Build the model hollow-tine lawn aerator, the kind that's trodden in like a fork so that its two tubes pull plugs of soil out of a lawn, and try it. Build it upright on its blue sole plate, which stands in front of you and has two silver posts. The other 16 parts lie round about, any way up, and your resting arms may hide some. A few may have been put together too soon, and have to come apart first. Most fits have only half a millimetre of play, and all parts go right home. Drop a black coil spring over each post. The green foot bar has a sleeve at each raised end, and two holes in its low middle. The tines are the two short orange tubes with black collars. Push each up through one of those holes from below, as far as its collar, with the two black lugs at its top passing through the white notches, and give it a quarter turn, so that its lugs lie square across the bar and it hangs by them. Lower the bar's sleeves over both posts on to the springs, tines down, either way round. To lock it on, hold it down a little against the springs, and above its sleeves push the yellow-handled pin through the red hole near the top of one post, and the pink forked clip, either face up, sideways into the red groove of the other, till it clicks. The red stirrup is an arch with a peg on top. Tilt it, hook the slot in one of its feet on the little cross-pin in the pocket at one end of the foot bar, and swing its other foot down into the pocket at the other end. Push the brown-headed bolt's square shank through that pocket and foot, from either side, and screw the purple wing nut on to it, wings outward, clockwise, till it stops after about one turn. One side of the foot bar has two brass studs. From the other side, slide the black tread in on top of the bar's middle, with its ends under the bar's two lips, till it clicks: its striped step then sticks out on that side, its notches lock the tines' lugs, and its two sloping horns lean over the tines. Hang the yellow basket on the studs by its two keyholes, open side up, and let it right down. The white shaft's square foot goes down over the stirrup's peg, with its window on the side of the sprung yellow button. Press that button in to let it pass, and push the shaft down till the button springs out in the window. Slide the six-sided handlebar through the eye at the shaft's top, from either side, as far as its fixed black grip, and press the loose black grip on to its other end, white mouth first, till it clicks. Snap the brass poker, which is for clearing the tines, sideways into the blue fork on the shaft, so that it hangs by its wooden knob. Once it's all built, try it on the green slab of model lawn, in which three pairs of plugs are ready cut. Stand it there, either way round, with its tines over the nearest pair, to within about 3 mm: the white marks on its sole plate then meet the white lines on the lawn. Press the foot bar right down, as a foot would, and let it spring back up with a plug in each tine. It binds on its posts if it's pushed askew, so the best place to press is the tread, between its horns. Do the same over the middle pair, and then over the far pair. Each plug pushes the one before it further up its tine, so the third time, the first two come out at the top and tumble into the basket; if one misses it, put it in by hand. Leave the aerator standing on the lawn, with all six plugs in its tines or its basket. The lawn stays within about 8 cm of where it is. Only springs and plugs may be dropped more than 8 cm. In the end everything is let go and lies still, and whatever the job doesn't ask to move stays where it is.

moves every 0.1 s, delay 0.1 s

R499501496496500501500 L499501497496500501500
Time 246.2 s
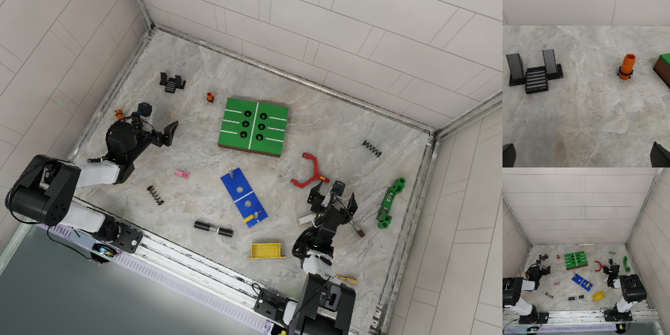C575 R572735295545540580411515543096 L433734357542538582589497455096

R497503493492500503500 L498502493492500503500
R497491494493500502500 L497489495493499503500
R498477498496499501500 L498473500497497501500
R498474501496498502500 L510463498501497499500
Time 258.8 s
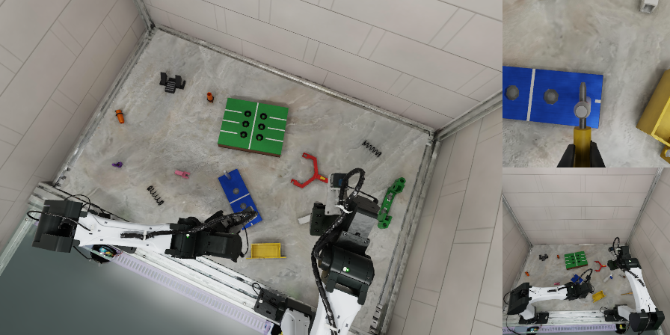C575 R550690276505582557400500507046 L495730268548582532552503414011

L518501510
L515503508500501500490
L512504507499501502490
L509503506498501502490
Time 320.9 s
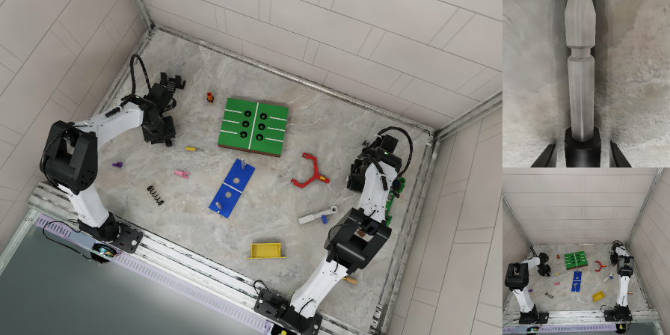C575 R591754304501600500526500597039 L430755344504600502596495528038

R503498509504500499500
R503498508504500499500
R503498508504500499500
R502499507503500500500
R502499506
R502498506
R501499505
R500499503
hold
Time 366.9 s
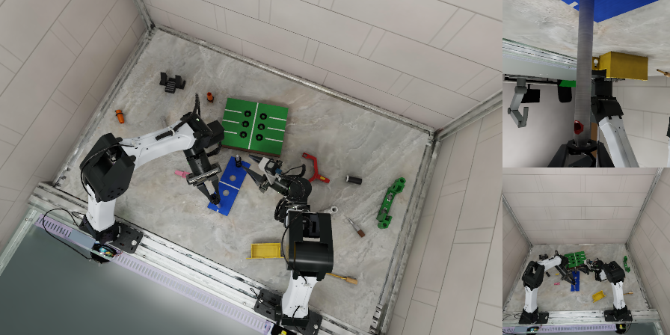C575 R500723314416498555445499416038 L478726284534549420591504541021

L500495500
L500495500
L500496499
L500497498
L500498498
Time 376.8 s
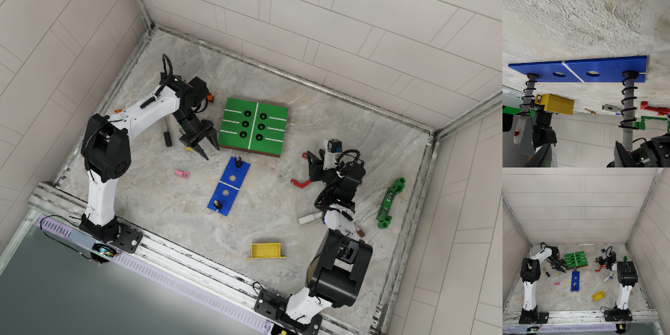C575 R558737325474547585404478483042 L473732324545570445568513572045

R554503471480517494500 L490508560508478508500
R546500469482515495505 L486508564508475508500
R541499467482513495505 L483507566509474508500
R536498466483512496500 L481506569509473508500
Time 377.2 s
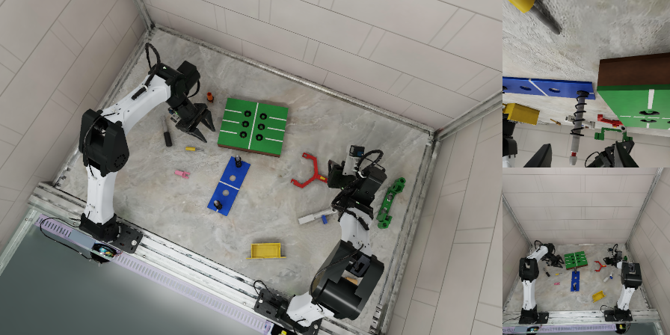C575 R575739317492563577402480505046 L469734341549577460550513586045

R533497466484511496500 L481505571509473507500
R530497461483510496500 L483506570509474506500
R528497457481509497500 L483507569509475506500
R526494454481509497500 L489509560508480504500
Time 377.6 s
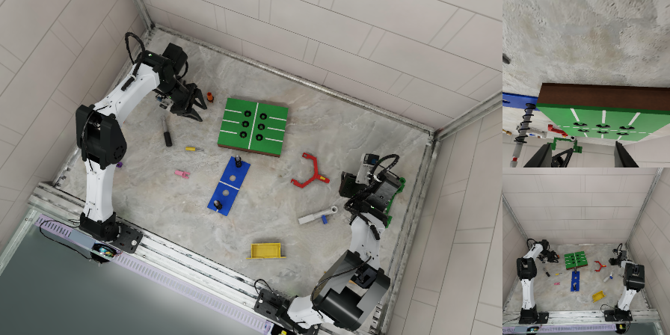C575 R585741306502575566403484521047 L463735360551583479525509596045

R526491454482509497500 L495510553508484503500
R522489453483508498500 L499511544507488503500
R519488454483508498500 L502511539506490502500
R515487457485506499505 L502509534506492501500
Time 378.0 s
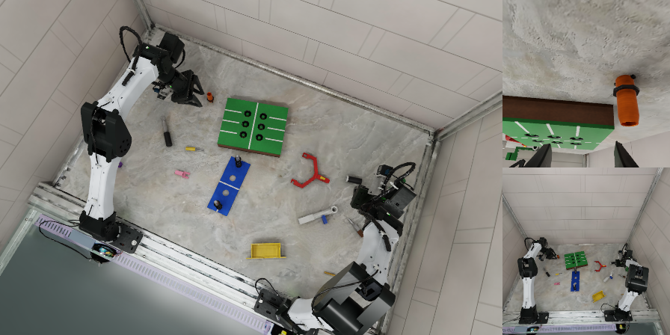C575 R594740292509585551406490533047 L462738374550586491510505599045

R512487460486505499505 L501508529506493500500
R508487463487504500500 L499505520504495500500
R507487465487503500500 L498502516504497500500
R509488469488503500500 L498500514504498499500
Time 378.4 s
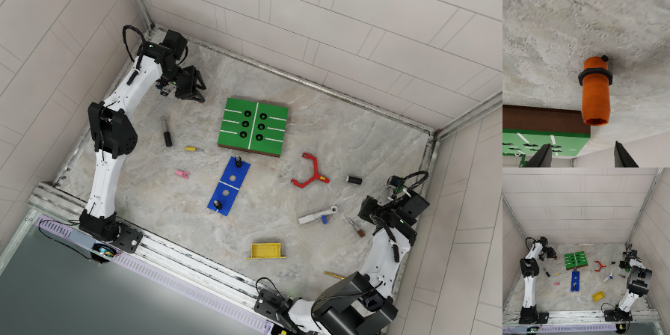C575 R598738280512592538409495541051 L463740380550587495505503600045

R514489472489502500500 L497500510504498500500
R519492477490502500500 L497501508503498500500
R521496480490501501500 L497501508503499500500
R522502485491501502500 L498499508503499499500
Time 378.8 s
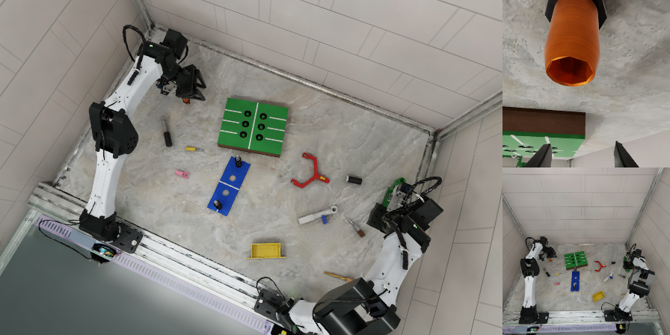C575 R604734273514594530411499545051 L463741381549587496504502600045

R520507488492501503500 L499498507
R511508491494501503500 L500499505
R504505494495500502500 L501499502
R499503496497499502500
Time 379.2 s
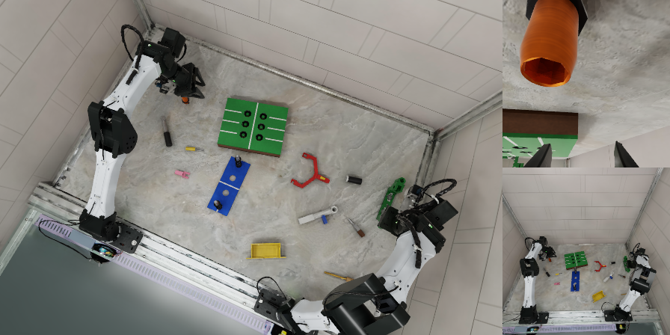C575 R610735271514596525412501547051 L462741383550587499503500600045

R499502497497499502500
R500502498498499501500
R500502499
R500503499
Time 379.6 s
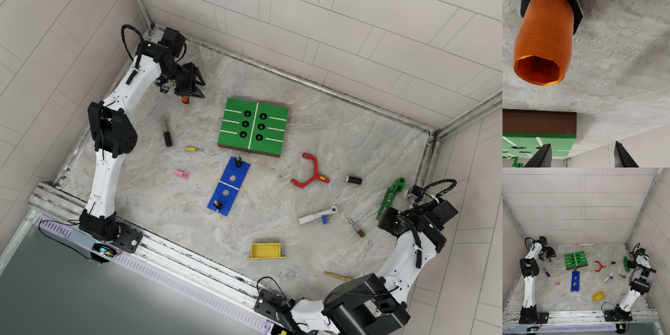C575 R610735270514596524412501547051 L462740383550587499503499600045

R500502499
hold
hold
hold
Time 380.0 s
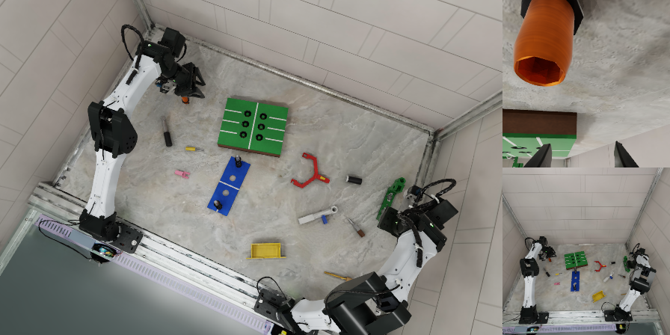C575 R610735270513597522411501547051 L462741383550587499503499600045

hold
L497491495499501501500
L493482491498501502500
L481478496500499502500
L471473504504498502500
L461478507505495501500
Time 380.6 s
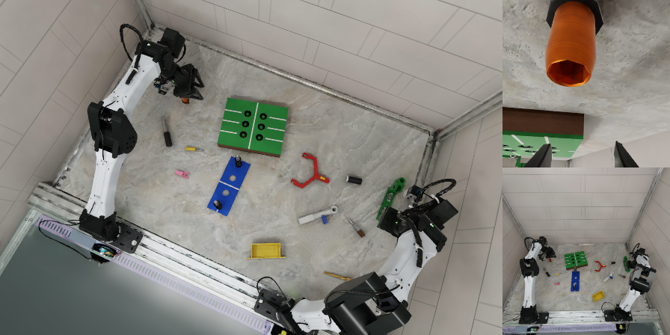C575 R610735270513597522411501546051 L460740381548587496503503600045

L455481508505494501500
L462487507505494499500
L473491508507495498500
L481495506507497497500
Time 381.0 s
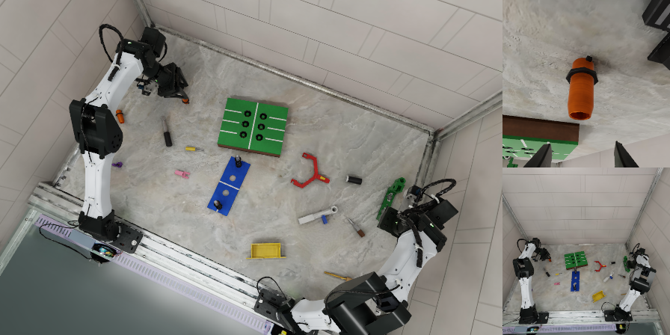C575 R610735270513597522411501546051 L447740381547588499495504600045

L486494506508498496500
L487491505507498496500
L486490501505497496500
L491486502505498497500
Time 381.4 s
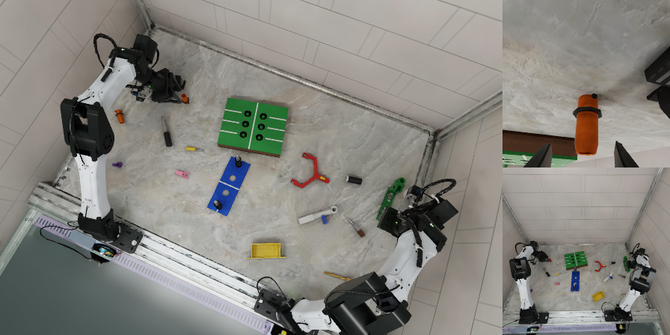C575 R610735270513597522411501546051 L441744380547588500491505599045

L497484504505500497500
L502482507506500497500
L503482506505501497500
L502482505505501497500
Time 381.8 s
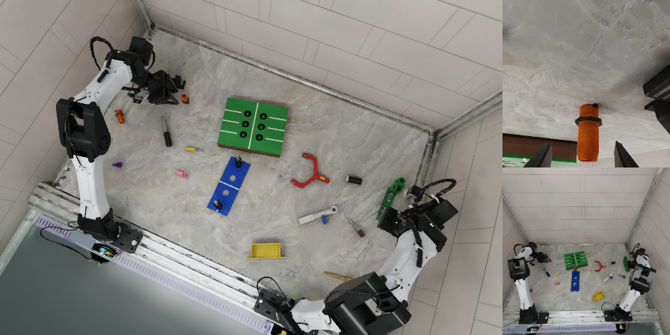C575 R610735270513597522411501546051 L438745379547588501489505599045

L502482504504501497500
L502484504504501498500
L501488504503500498500
L500494503
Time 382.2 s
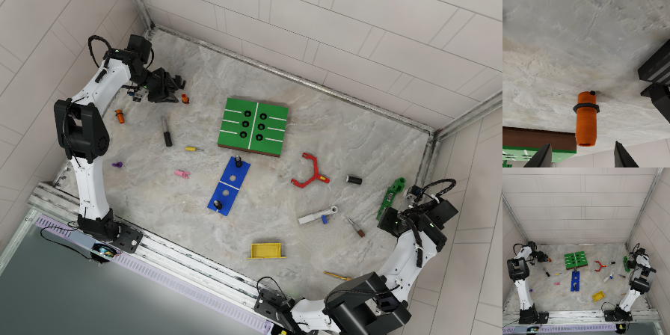C575 R610735270513597522411501546051 L439741380549587503490502599045

L500498503
L500499503
L500499502
hold
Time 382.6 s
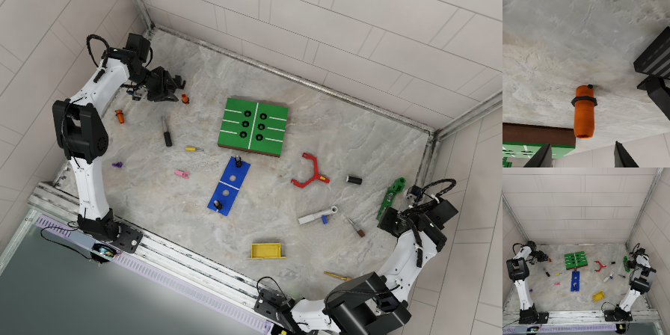C575 R610735270513597522411501546051 L439740380550587504490501599045

hold
hold
R504508505501499499500 L506510499500507500500
R507517511502499498500 L513518498501513500500
R506524511 L516524500500513500500
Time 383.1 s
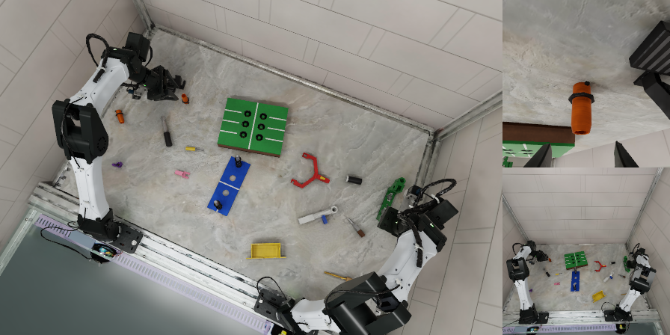C575 R610735270514596523411501546051 L440739381550586505492498600045

R502528508500499501500 L516537498497510501500
R497527503 L515542491493507502500
R495523502498499503500 L513538487492505502500
R493517501 L510528489494503501500
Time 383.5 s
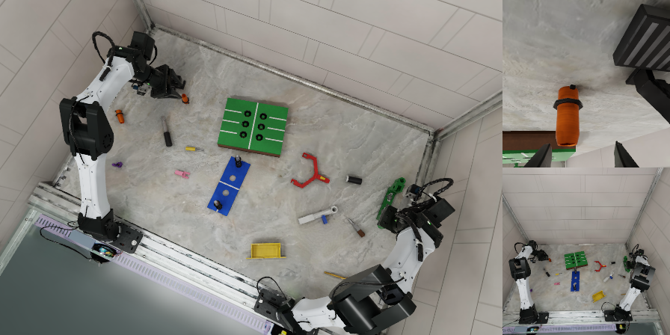C575 R613742272514596524411502546051 L442743383551586503500496600045

R494512501 L507521492495502501500
R494509500 L505520493496502501500
R494508500 L505520492495502501500
R493508500 L505520492495502501500
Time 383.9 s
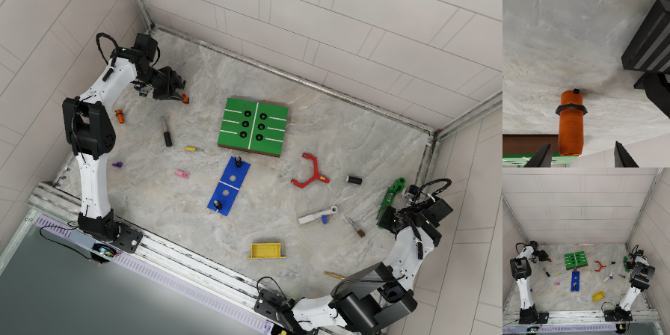C575 R613743272514596523411502546051 L443744383551586502501497600045

R493508500 L505520492495502501500
R493508500 L504518493496501501500
R495506500 L503512495497501501500
R497503500 L501505497
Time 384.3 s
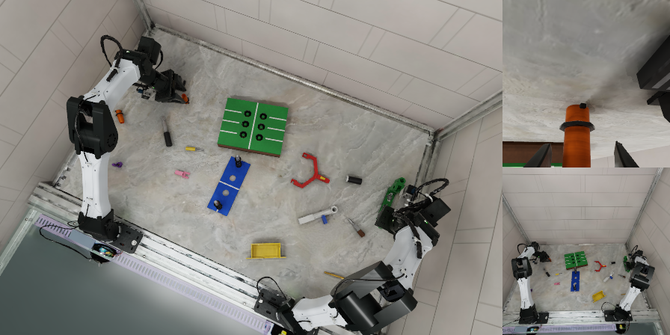C575 R612745272513597523411501546051 L444748382551586499502500600045

L500503498
L499502499
L499502499
L499502499
L499502499
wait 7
R500499500500500500460 L499500499500500500460
R500499500500500500460 L499500499500500500460
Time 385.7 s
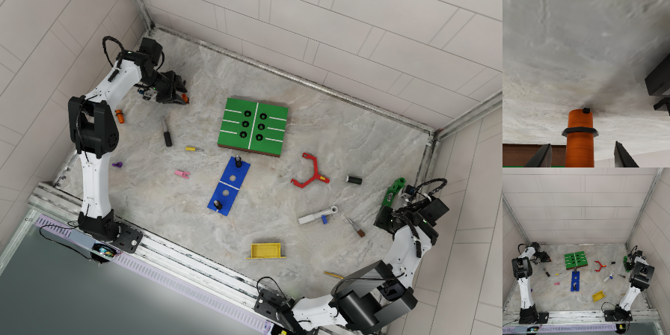C575 R611745272512597522411501546043 L445749381550586498503500600036

R500500500500500500467 L500500500500500500474
R500499500500500500475 L500499500500500500481
R500499500500500500475 L500499500500500500481
R500499500500500500475 L500499500500500500481
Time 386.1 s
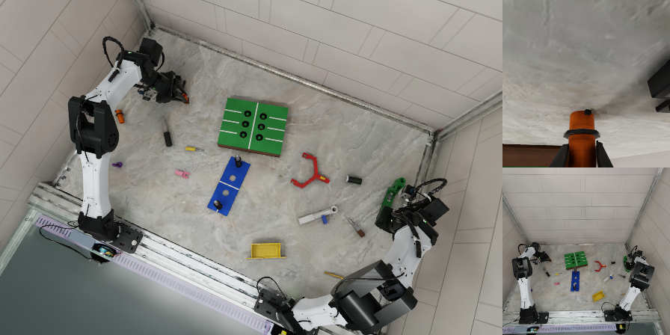C575 R611745272512597522411501546027 L445749381551586498503501600019

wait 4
R495491496498500502490 L498490495498500501490
R491483492497500504490 L497480490496500501490
R491470493497501504490 L503467498505507499490
R493459496499501503490 L511453510516514497490
R490452509505505504490 L523446510527524494490
R488448522511509505490 L533443502532531493490
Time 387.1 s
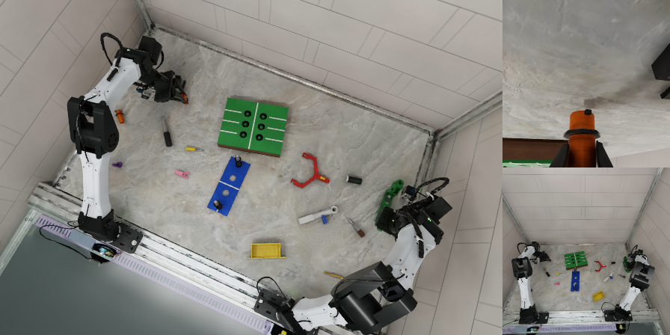C575 R609741270507598518412497547027 L445746380550586496509499600019

R470450536515512511490 L542440491538538492490
R454455544517513517490 L547437488544543490490
R439458546516514523490 L550434482550548489490
R433457546516514527490 L551431478554551488490
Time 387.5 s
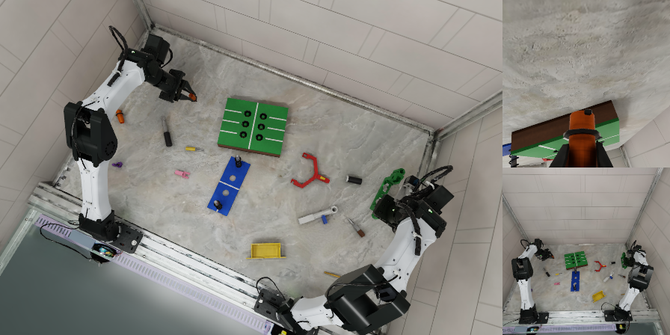C575 R600732280498596527418483554027 L456735374554584501543471586019

R430453543514515529490 L550429472557553488490
R428449540512515531490 L550427468560553487490
R425445535509515533490 L546428463561552487490
R423443531507514534490 L543430459563552486490
